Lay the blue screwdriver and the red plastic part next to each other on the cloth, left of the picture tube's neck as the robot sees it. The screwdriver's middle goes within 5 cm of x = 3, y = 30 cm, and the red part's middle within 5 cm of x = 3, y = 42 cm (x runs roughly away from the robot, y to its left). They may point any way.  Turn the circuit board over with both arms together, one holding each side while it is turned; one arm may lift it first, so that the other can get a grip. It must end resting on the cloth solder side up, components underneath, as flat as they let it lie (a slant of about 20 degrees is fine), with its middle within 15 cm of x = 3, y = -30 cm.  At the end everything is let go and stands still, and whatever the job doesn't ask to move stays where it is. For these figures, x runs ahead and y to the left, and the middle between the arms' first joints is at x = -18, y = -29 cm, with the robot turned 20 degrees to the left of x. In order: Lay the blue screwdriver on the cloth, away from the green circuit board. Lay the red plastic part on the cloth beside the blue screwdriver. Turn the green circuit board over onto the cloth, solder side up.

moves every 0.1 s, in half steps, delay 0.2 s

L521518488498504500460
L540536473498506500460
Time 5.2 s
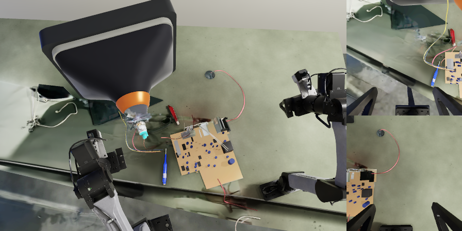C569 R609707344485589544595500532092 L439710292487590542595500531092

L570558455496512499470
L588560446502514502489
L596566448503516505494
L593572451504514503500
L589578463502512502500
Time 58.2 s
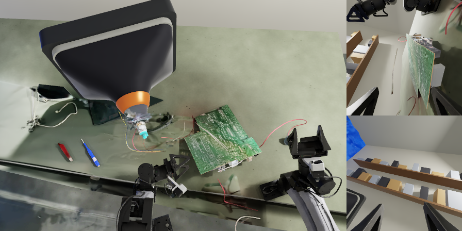C569 R602678306468420551594466505066 L515751293593508535501597474088

L502528478480508498500
L500528480480506498500
L500528482480506500500
L499526484480504500500
L501522486484504499500
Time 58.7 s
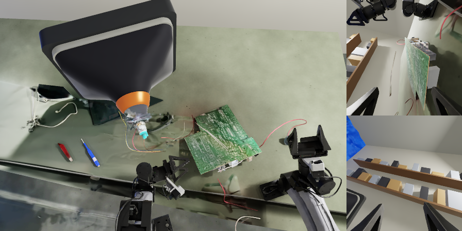C569 R602678306468420551594466505066 L515752291595509531500596471088

L500512492490502500500
L499508494
L501502496
hold
hold
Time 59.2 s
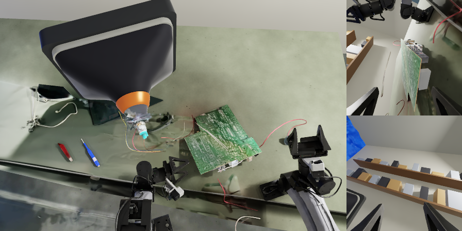C569 R602678306468420551594466505066 L514756289595512529500593463088

L500496500
L500496500
L500496500
hold
hold
hold
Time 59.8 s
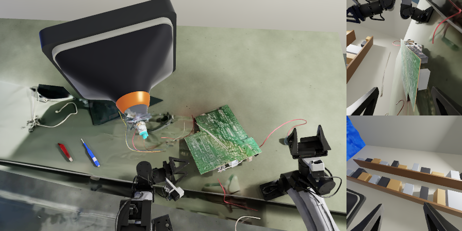C569 R602678306468420551594466505066 L514755289595512529500593463088

hold
hold
hold
hold
hold
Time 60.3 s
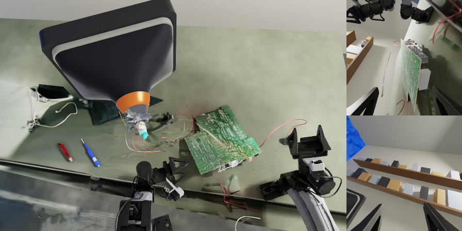C569 R602678306468420551594466505066 L514755289595512529500593464088

hold
hold
hold
hold
hold
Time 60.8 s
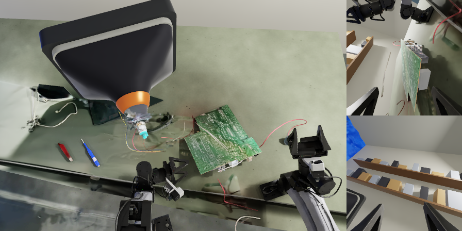C569 R602678306468420551594466505066 L514755289595512529500593464088

hold
hold
hold
hold
hold
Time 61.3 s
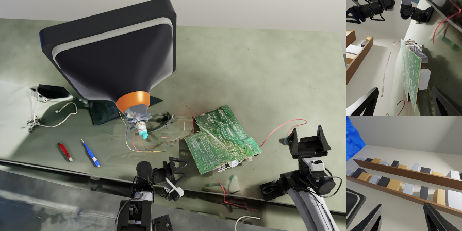C569 R602678306468420551594466505066 L514755289595512529500593464088

done
